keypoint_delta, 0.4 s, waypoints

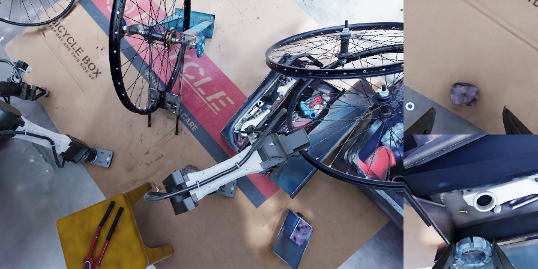R 125 840 64, 12 99 -5, 86 -8 51, 40. L -837 943 395, 16 93 34, 93 -4 -36, 79. Camera 1013, -11 98 18, 99 11 0

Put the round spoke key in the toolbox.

R501528499524499532454506493 L493505502496506491489502497
